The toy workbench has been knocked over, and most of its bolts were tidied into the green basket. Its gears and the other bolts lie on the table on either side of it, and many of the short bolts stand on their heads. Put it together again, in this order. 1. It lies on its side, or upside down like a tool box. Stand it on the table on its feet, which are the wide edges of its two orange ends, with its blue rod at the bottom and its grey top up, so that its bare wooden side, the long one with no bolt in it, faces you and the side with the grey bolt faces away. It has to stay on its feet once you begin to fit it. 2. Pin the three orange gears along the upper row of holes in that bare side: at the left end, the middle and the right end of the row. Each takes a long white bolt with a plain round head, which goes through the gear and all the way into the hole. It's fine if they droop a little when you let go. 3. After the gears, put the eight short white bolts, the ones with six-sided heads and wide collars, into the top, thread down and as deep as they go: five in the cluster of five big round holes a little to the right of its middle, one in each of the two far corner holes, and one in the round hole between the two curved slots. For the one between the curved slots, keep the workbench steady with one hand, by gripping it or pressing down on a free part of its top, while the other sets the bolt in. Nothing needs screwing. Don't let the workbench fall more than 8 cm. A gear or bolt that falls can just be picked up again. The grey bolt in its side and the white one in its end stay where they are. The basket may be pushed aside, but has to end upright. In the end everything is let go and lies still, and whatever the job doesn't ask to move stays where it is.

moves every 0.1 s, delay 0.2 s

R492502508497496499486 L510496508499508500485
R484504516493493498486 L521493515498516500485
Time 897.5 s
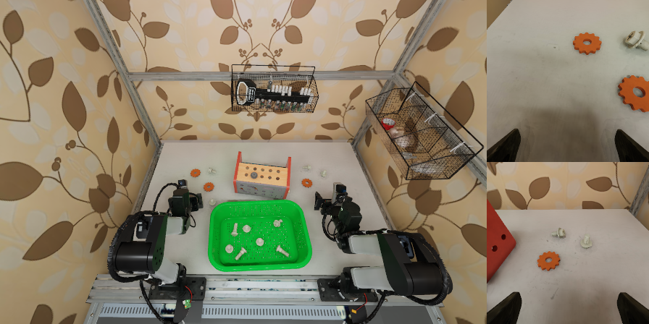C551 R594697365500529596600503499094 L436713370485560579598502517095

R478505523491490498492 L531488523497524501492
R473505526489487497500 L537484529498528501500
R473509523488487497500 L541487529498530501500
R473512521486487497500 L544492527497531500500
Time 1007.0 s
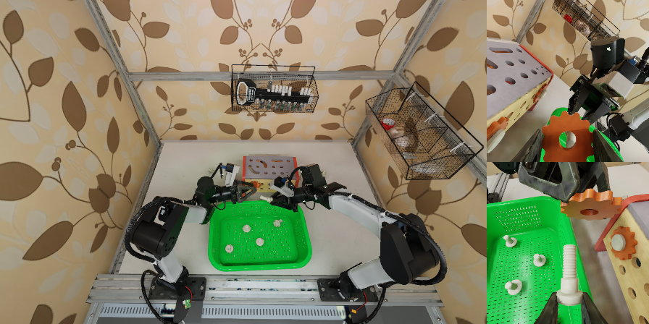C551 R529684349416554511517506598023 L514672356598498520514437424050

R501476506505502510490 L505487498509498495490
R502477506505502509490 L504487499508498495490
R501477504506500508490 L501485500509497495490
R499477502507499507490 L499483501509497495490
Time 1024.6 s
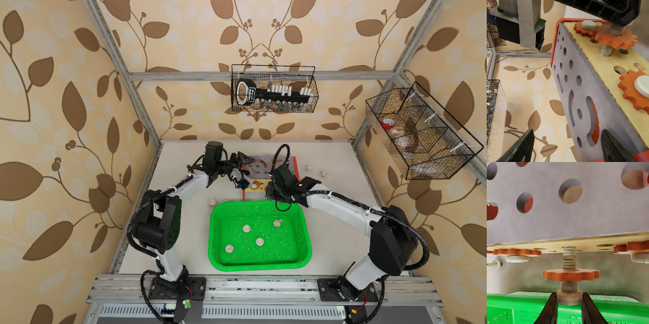C551 R530689361474584549593534490024 L512672383586538533469592476068

R500500497 L493530494488498505500
R500500497 L493530494488498505500
R501500497 L493530494488498505500
R501500497 L493530494488498504500
R502500498 L493530494488498505500
R502500498 L493530495488498505500
R501500498 L493530494488498505500
R502500498 L493530494488498505500
R502500498 L493530494488498505500
R501500498 L493530494488498504500
R501500498 L493530494488498505500
R501500498 L493530494488498505500
R500501501 L493530495488498505500
R500501504 L493530494488498505500
R499502505 L493530494488498505500
R499502507 L493530495488498505500
R498502510 L493530494488498504500
R498503513 L493530494488498505500
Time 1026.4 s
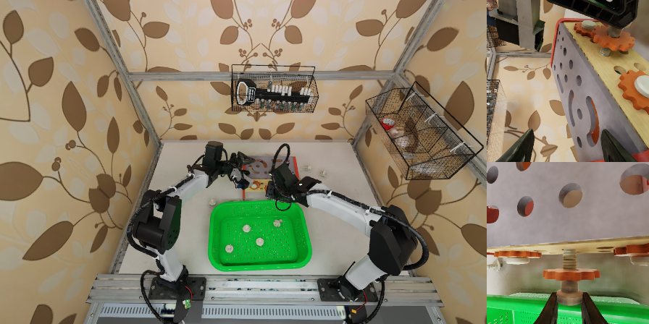C551 R530689361474584549593534490024 L512672383586538533469592476068

R498503515500499501490 L493530495488498505500
R498503516 L493530494488498505500
R498503514 L493530494488498505500
R498503514 L493530494488498504500
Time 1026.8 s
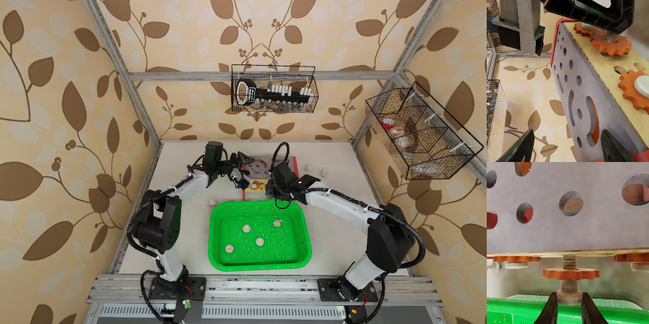C551 R530689363475584548594534490024 L512672383586538533469592476068

R498503515 L493530494488498505500
R498503517 L493530494488498505500
R498503518 L493530494488498505500
R498503518 L493529494488498504500
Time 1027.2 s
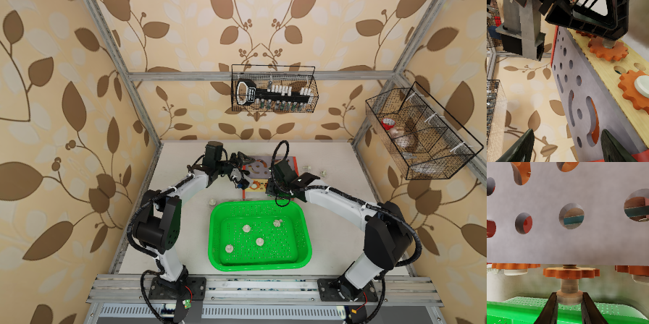C551 R530689365474584547594534491024 L512672383586538533469592476068

R498503515 L493530494488498505500
R498502512 L493530495488498505500
R498502510 L493530495488498505500
R498502510 L493530494488498504500
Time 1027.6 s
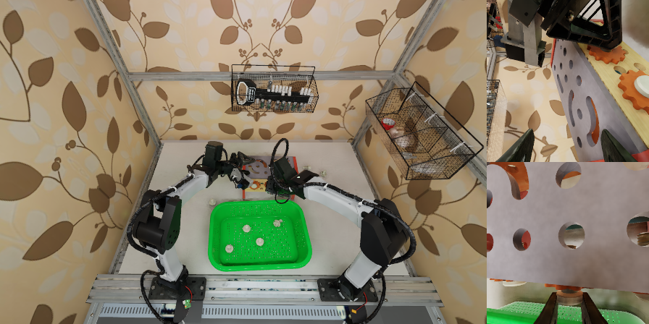C551 R531690368474584547594534491024 L512672383586538533469592476068

R498502510 L493530494488498504500
R498502510 L493530494488498505500
R497501508 L493530494488498505500
R498501505 L493530494488498505500
R498500503 L493530494488497504500
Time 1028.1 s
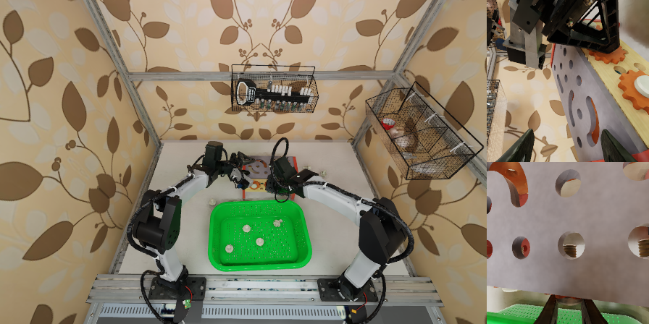C551 R531690369474584547594534491024 L512672383586538533469592476068

R498500503 L493530494488497504500
R498500503 L493530494488498504500
R498499503 L493530494487498505500
R499498502 L493530494487498505500
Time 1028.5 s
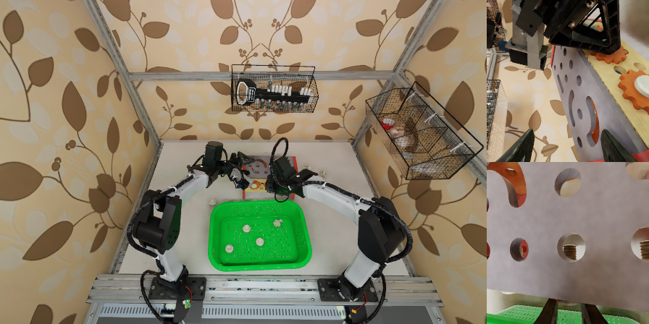C551 R530691369474584547594534491024 L512672383587538533469592477068

R499498502 L493530494487498505500
R499498502 L493530494487498505500
R499498502 L493530494487498505500
R499498502 L493530494487498505500
R499498502 L493530494487498505500
R499498502 L493530494487498505500
R499498502 L493530494487497505500
R499498502 L493530494487497505500
R499499501 L493530494487498505500
L494530493487498504500
L494530493487498504500
L494530493487498504500
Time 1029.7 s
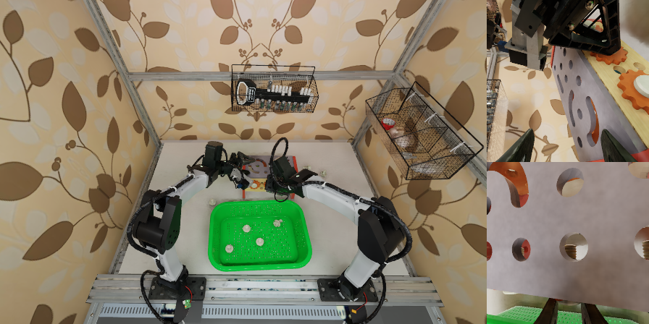C551 R530691370473584548593535491024 L511672383586538533469592477068

L494530493487498504500
L494530493487498504500
R499500499500499500518 L494530493487498504465
R498501498499499500518 L494530493487498504465
R499502497499499500515 L495523494489499503482
R500503496 L498514495492499502500
R500501482 L498513495492499502500
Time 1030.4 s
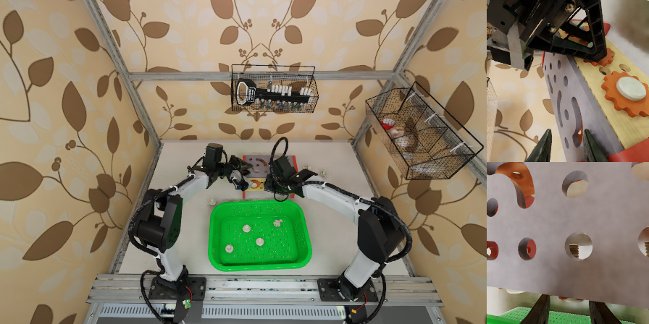C551 R529690370472583549593536492040 L510676383585541533467590472033

R500499468 L498513495493499502500
R501500469 L500498497497500500500
R503500472497500498500 L502483499500501498500
R505501480496501498500 L503470501504502497500
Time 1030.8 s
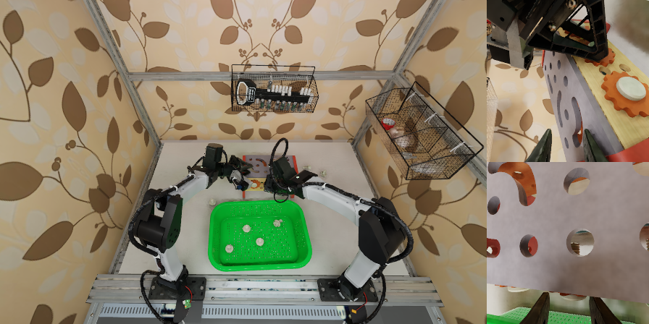C551 R529690369472582550593536492040 L510676383585541533467590472033

R507506483495501497500 L494465499498499498500
R507506482495500497500 L486460497494496498500
R506507482495499497500 L476468495490492499500
R507506482495499497500 L469477493487490499500
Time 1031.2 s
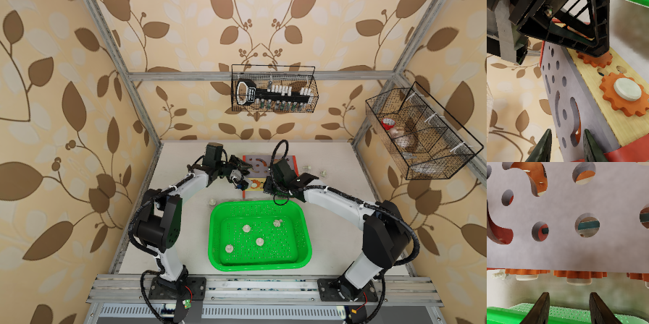C551 R528688368472581551593537492040 L509676383584544531466588467033

R506505486495500497500 L465486491485488499500
R505505491496500498500 L464494491483488499500
R503505495497500498500 L466498489482488499500
R502503497 L468496489484489498500
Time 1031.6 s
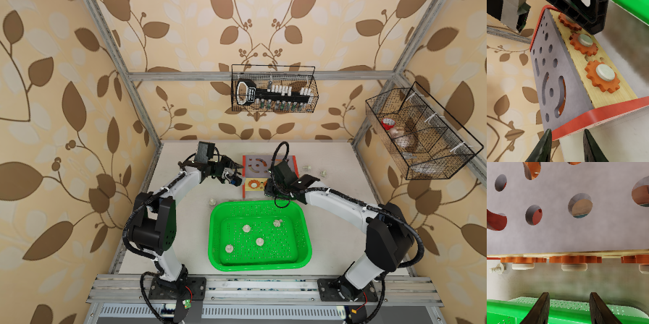C551 R529689364473583549593536492040 L499678381579553531469578446033

R500502499 L469494490485489498500
L469494491485488497500
L469495492485488497500
L469497492485488497500
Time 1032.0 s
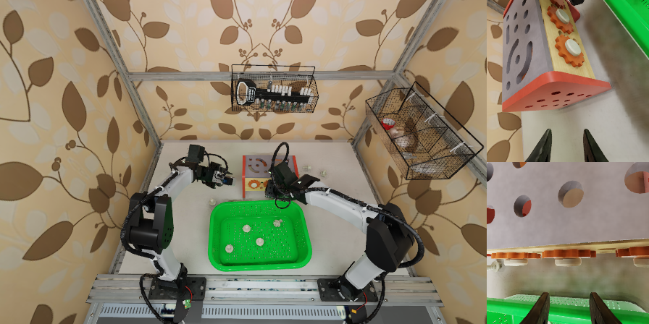C551 R530690363474584547594534491040 L486686377573563527476560424033

L469500492484488496500
L470504493483488496500
L471508493483488496500
L472510493483489495500
